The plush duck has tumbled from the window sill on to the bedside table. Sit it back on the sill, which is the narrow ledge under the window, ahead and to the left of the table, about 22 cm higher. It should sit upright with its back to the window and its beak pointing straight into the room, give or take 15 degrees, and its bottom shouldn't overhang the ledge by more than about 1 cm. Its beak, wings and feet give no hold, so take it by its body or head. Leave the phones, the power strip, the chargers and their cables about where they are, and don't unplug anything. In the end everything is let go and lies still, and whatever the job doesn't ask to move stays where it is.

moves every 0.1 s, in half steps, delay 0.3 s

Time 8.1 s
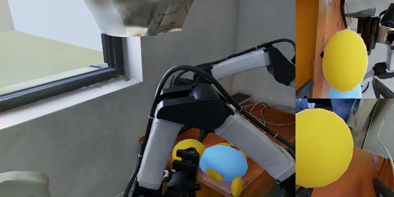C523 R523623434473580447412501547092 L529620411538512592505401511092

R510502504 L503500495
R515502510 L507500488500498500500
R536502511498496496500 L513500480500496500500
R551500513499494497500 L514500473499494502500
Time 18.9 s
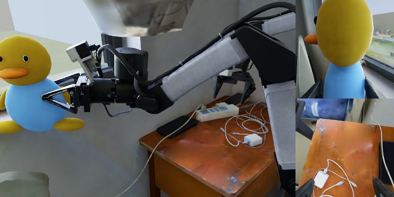C523 R562590451463580454424502565092 L434548388402488484484500599066

L478486550502456501490
L483492553504456498490
L495496561505456496490
L505498560506456494490
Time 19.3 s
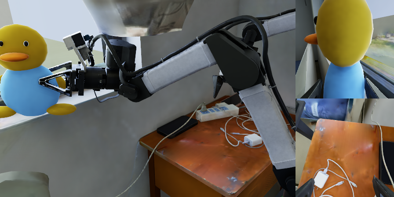C523 R562590451463580454424502565092 L428544401405483476475502597065

L511500550506458494490
L513500525506466499490
L515504514506470499490
L515506514507472497490
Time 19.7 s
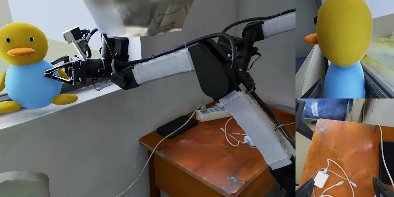C523 R562590451463580454424502565092 L426544414409487460459503591065

L513508517507476497490
L514510523507480497490
L513510520506484499490
L510512514506486499490
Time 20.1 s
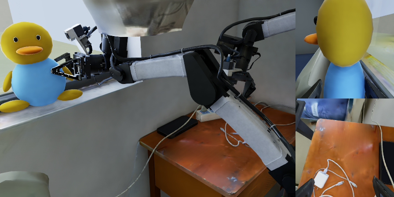C523 R562590451463580454424502565092 L428545418415489448448503585065

L509514508506488499490
L508518510504490500490
L508514510505492503490
L506516509505494503490
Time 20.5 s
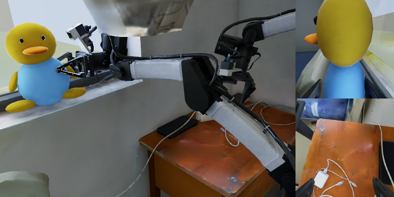C523 R562590451463580454424502565092 L429546421418492444443504582065

L504516505505494503490
L504516505503494502490
L504516505503496502490
L503514507
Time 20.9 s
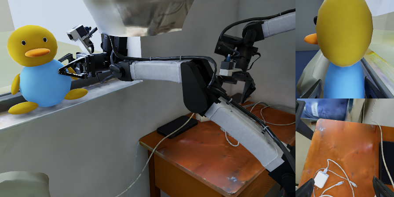C523 R562590451463580454424502565092 L430547422419492442441504581065

L501516506
L501516506
L501516506
L501514506
